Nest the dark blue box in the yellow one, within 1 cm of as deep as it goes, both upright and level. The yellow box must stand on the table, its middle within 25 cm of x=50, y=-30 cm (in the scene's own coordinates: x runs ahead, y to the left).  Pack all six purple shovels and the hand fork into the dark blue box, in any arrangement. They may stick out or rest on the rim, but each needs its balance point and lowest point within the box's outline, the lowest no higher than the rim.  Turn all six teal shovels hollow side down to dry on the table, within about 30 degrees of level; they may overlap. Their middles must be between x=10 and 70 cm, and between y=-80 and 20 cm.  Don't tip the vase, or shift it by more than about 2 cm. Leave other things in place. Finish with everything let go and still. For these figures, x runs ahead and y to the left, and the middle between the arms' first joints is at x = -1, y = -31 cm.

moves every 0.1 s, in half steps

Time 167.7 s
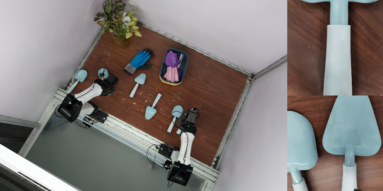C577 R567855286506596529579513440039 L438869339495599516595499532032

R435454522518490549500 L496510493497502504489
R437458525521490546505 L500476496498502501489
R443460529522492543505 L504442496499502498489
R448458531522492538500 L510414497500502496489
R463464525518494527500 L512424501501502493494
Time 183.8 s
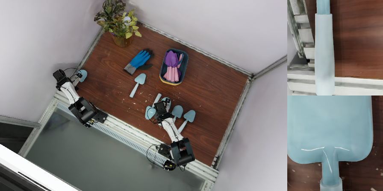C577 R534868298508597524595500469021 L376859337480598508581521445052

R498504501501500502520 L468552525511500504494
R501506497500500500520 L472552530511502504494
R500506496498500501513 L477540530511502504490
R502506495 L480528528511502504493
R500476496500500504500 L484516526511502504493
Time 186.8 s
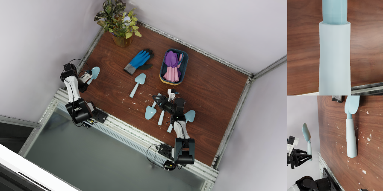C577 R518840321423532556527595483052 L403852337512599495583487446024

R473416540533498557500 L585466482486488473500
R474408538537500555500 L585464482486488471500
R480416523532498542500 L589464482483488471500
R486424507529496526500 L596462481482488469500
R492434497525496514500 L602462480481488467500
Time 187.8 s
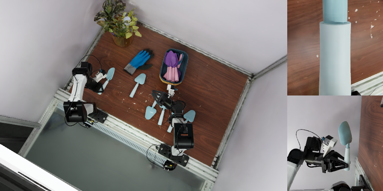C577 R515829327419500559499600498053 L433846333542589481576454454024

R496496497 L584464484481488471500
L585466486481488471500
L587466490483488471500
L585468491483488471500
L585468491483488471500
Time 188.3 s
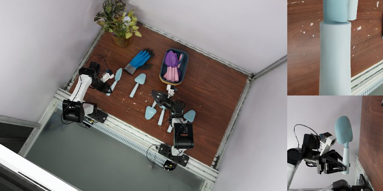C577 R514829327419500559499600499053 L448842330556579475569439461024

L585470491482490469500
L586472488480490470500
L586474488480490470500
L590472488479490468500
L596470490478490466500
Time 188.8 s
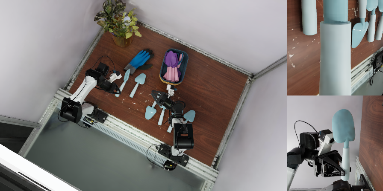C577 R514828327419500559499600499053 L464839327568566469559425469024

L601466492478490466500
L581468497483490471500
L579466501486490471500
L577466502486490471500
L585464495486494469500
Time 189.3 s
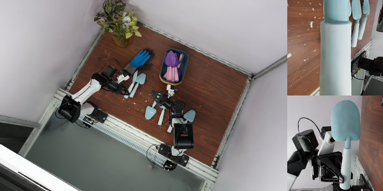C577 R514829327419500559499600499053 L478838325578553466549415480024

L588460496487494466500
L583456501489492465500
L576456504491492469500
L566458507493494472500
L549462509497496477500
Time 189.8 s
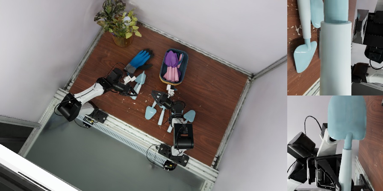C577 R514829327419500559499600499053 L490835323585539465537408489024

L541468506499498480500
L537470502498498483500
L536474500498500483500
L531478500499500485500
L530478501500500487500
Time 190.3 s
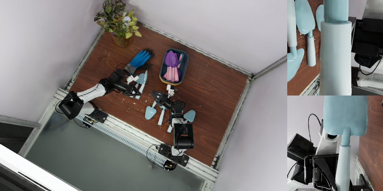C577 R514829327419500559499600499053 L496833324588533466532406492024

L529476499502500486500
L529476499502500486500
L522480500503500487500
L517482503504500489500
L513484503504500491500
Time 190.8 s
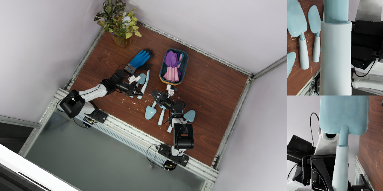C577 R514829327419500559499600499053 L499832323589528465528404494024

L510486502505500493500
L509488500504500494500
L509490500504500494500
L507492501
L504494503
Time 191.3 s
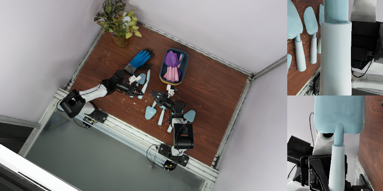C577 R514829327419500559499600499053 L500831323590526465525404493024

L501496502
hold
hold
hold
R486500512
R472500525
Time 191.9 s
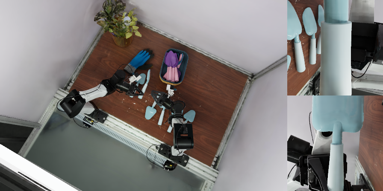C577 R512828326418500557499600499053 L500831323590526466525403493024

R460500536
R460506549
R463516550493506499500
R464522549493506499500
R474520542493506499500
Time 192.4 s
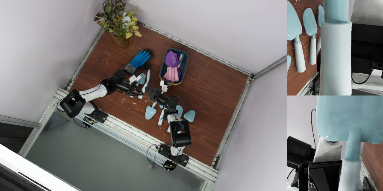C577 R503826333417499556499600501053 L500831324590526466525403492024

R485522537493506499500
R496520527493506499494
R501518520495506498494
R504518516495506498489
R503516514495504498489
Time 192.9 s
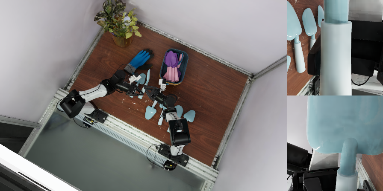C577 R502827334418500557499600499042 L500830324590526466525403492024

R502514513497504499489
R502512513497504499489
R502508513500504500489
R503504510500502500489
R501500506502502499489
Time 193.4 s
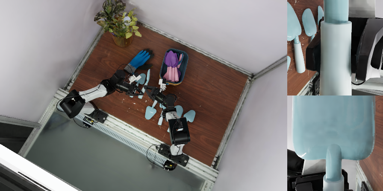C577 R502830336419502558500600497022 L500830324591526466525403492024

R501496502503500501489
R501492502503500501489
R501492502503500501494
R501492502503500501494
R501494502503500501494
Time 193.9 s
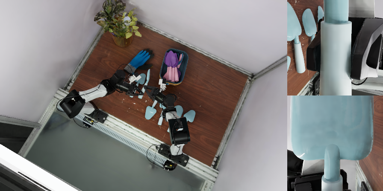C577 R502830336419502558500600497020 L500830324591526466525403492024

R501494502503500501504
R501494502
R501494502
R501494502 L501502497499502503529
R501494502 L501502497499502503529
L502500499500502500518
R499510494 L504494503
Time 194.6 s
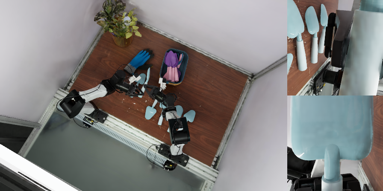C577 R502827337419499558499600501020 L499831323590527466527404493052

R499516494493500499500 L504494503
R501516493493500499500 L504492503
R502514495493500499500 L504492503
R502514495493500499500 L504492504
R520512481495500498500 L489488510
R537510468496500496500 L472484516
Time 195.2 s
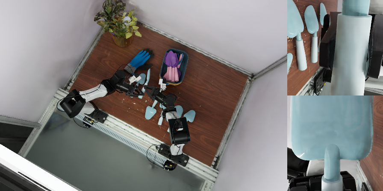C577 R504832335420503559500600495020 L498831323590527465526404493052

R535510453494496483500 L460480518
R523500448498492470500 L451476518
R496502448498488456500 L450476512
R483524448492486448500 L448480508
R476550452484486445500 L462488501
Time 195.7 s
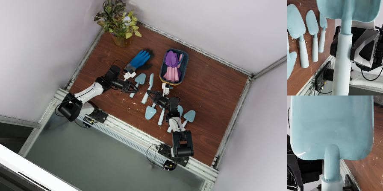C577 R506831326420522556522597494020 L490828329591526467524403491052

R477558458480488443500 L477494494
R482552460482492442500 L487498488
R485544461485492440500 L489496492
R488538459485492440500 L492494497
R489536461487492439500 L495492498
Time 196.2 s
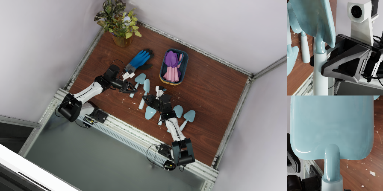C577 R501839320429551549551585487020 L489828327590526465525404492052

R493536459487494439500 L496492500
R494534458488494441500 L497492499
R498530461488494441500 L498496501
R500524464488494441500
R500524464488496441500
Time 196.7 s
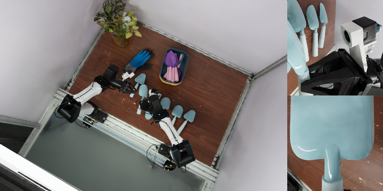C577 R496845313448575541578561485020 L489827327590526465525403492052

R499534462485496440500
R504542460483496439500
R507540461483496439500
R513524473489500456500
R512518476491500460500
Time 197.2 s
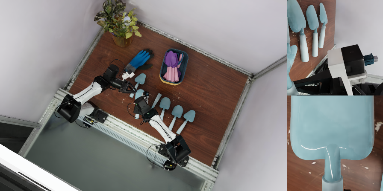C577 R493851306473591532593533485020 L489827327590526465525403492052

R512516476492500462500
R504514478490500462500
R506510481493500472500
R510506484494504474500
R512506485495504476500
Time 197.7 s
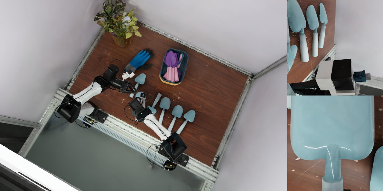C577 R493855303489595529598516487020 L489827327590526465525403492052

R504506485495502476500
R504508482492502475500
R504506482492502475500
R508504485494502479500
R512500487496502484500
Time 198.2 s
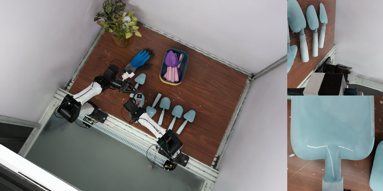C577 R491857301499597526599505488020 L489827327590526465525403492052

R513498491496504488500
R511496495498504492500
R507494496499502494500
R507496496499502494500
R505496497
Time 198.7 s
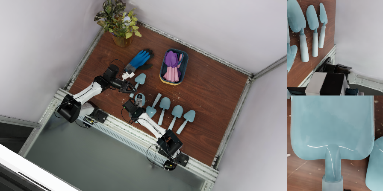C577 R492856301501597526599502487020 L489827327590526465525403492052

R504498498
hold
hold
hold
hold
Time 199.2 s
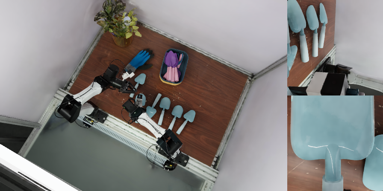C577 R493856300503597525599500486020 L489827327590526465525403492052

hold
R498522501
R498542501
R501564497
R503576496
R499560498
R496542504
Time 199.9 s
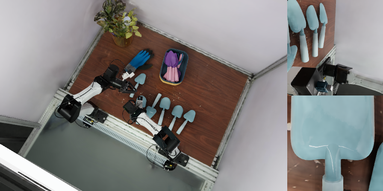C577 R494866300505597524599498486020 L489827327590526465525403492052

R494520505503500505500
R496512502
R499510498501500502520
R503512496498500501520
R504512496498500501513
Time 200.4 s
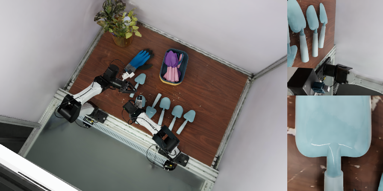C577 R492867301503597526599500486039 L489827327590526465525403492052

R504512496
R504510496
R503508496
R501504497
hold
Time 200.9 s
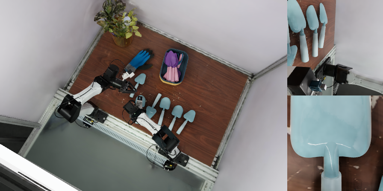C577 R493868300504597525599500486039 L489827327590526465525403492052

R501468497
R499436498
R497404499
R495378503
R500400500
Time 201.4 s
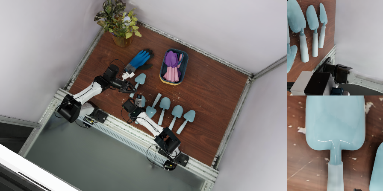C577 R491858301503597526599501486039 L489827327590526465525403492052

R505436493
R512470487
R508480489
R503480496
R500478500
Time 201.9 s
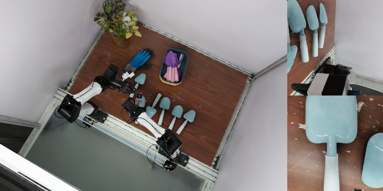C577 R493855300504597524599499486039 L489827327590526465525403492052

R498478501
R496480502
R495484503
R497492504
hold
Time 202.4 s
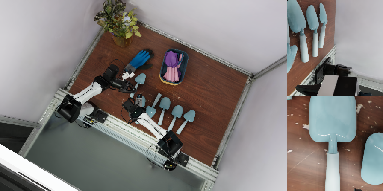C577 R492852300503597525599501486039 L489827327590526465525403492052

hold
hold
hold
hold
hold
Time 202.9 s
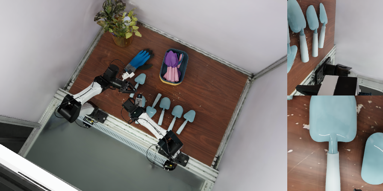C577 R492852300503597525599501486039 L489827327590526465525403492052

hold
hold
hold
hold
hold
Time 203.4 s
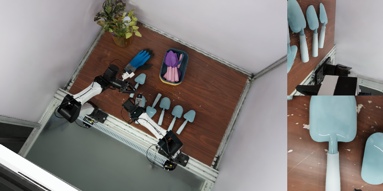C577 R492852300503597525599501486039 L489827327590526465525403492052

hold
hold
hold
hold
hold
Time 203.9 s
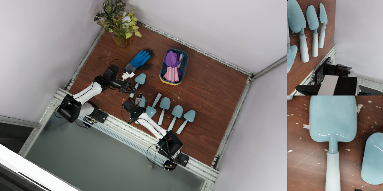C577 R492852300503597525599501486039 L489827327590526465525403492052

done
